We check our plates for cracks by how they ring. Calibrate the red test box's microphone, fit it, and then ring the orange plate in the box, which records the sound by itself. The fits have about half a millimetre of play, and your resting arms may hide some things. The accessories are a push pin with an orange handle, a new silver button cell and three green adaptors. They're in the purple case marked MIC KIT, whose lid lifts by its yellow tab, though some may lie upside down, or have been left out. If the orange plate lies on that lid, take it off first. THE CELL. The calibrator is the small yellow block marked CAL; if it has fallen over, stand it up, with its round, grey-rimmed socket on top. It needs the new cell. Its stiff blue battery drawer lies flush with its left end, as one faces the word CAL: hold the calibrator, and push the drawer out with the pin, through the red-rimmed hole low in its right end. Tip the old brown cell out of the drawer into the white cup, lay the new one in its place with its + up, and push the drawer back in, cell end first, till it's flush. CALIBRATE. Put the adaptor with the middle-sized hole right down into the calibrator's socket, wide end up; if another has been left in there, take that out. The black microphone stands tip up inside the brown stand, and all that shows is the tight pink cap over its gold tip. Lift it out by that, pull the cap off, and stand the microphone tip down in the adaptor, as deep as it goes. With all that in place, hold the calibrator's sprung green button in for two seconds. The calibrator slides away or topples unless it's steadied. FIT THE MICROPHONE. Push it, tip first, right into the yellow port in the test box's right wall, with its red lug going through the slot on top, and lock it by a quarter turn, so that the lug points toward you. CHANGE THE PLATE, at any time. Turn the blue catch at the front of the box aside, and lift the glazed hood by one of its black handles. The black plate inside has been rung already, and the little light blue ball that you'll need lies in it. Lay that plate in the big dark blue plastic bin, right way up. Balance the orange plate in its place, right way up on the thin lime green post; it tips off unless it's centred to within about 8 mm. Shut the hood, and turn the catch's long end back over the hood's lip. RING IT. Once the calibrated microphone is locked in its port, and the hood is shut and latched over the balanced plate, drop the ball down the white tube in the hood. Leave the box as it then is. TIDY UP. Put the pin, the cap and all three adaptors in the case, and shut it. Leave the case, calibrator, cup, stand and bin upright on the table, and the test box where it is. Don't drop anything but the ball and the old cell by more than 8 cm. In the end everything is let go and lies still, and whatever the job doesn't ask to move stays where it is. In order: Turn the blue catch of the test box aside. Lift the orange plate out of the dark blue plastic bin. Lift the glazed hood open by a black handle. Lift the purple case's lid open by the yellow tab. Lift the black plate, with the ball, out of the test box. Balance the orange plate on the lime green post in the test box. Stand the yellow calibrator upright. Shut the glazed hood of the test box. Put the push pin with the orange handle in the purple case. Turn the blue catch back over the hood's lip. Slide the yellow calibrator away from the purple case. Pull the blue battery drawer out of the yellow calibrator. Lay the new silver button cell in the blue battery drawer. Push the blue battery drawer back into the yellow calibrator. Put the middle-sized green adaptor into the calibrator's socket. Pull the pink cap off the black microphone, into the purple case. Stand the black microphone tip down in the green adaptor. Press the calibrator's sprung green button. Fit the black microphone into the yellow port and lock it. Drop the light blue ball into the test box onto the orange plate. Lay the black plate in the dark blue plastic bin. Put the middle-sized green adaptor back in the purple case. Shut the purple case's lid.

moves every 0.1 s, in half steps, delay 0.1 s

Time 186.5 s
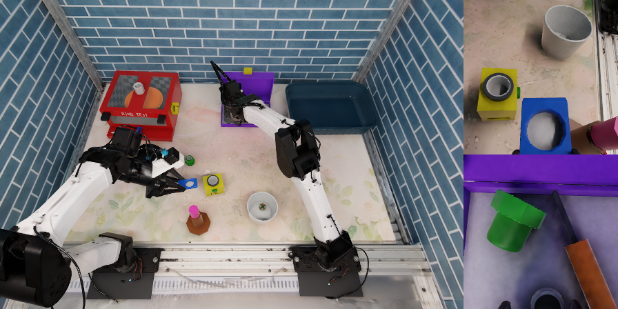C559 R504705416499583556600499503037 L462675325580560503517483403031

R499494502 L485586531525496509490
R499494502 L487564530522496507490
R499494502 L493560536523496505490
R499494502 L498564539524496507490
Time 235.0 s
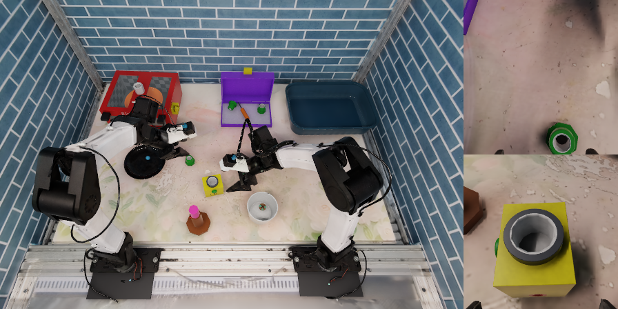C559 R493699340419556482479501598075 L458690368558578524521514403052

R508480498 L465544455466500516500
R507480497501498503500 L465544455466500516500
R506480499 L466544449467498514500
R504482498 L468542443468498512500
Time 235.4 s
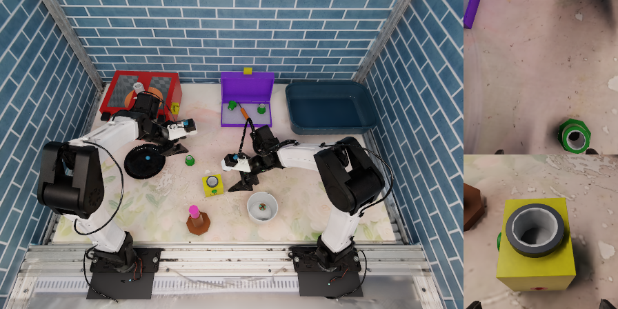C559 R495699340420557482479502598075 L457690371555580523521514403052

R501482498 L469542439467498510500
R498482499 L470540440467498510500
R498482499504496505500 L471540438467500510500
R498482499504496505500 L471540438468500508500
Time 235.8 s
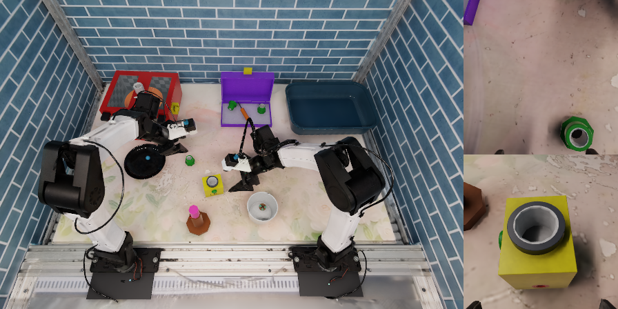C559 R495699340420557482479502598075 L456691371554581523521513403052

R500484500 L475536443470500506500
R500488500 L482530447472500506500
R500496500 L489526452475500505500
L495520461481500504500
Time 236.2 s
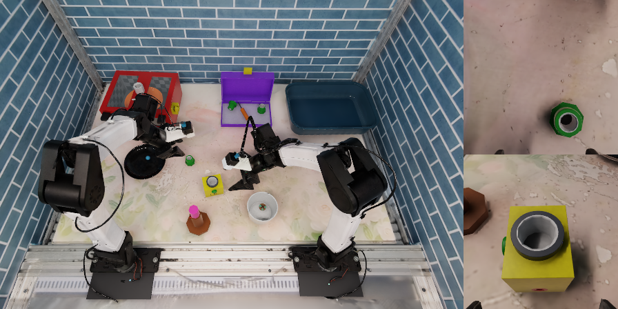C559 R495696340419555482478500598075 L454694367552584517521506402052

L497512472487500501500
L498506484493500500500
L500500493
hold
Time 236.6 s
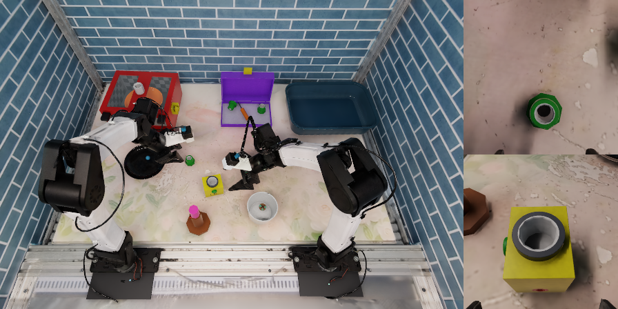C559 R495696340419555481478500597075 L453695363551585511521501402052

L502496501
L502496504
L502496504
L502496504
L502496504
L502496504
L502496504
L502496504
L512514503
L519528503
L521532502500498500500
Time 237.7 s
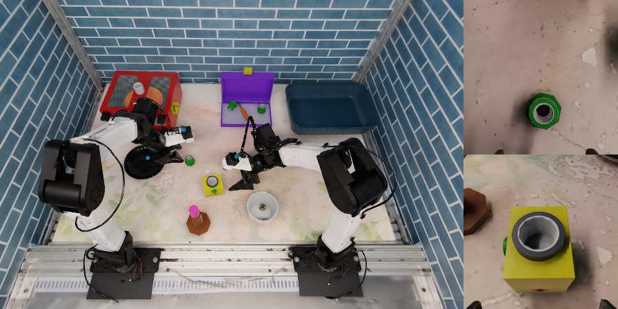C559 R495696340419555481478500597075 L453696364551585512521502402052

L523536501
L522532503
L518530505
L514528504
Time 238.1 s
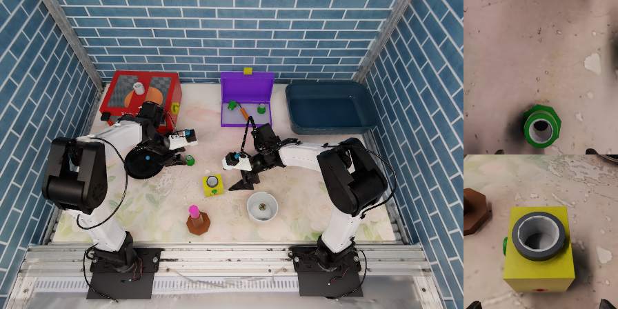C559 R495696340419555481478500597075 L456700363551585512520501402052

L513526506
L512524508499494502500
L512524508499494502500
L512524508499494502500
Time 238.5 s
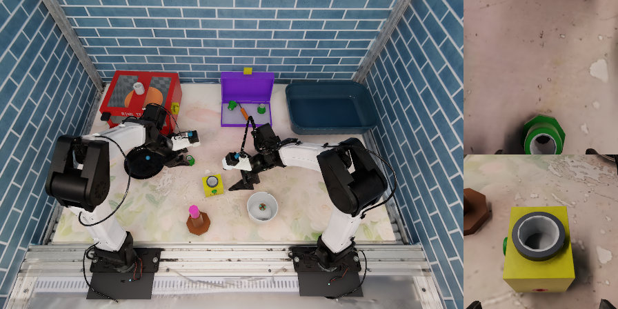C559 R495696340419555481478500597075 L458703364552585512521501402052

L510522507
L507518504
L503516502
L503512499
